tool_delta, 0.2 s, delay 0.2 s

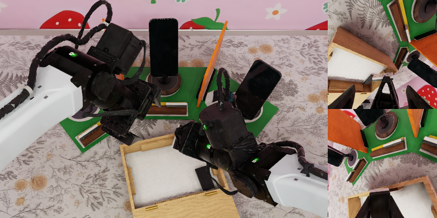R 43 649 338, -46 65 61, 80 60 -4, 27. L -38 597 345, 41 90 16, 48 -36 80, 76. Camera 759, 0 85 53, 100 0 0

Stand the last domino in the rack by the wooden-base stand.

R522464489523517511489 L476517514493488495501
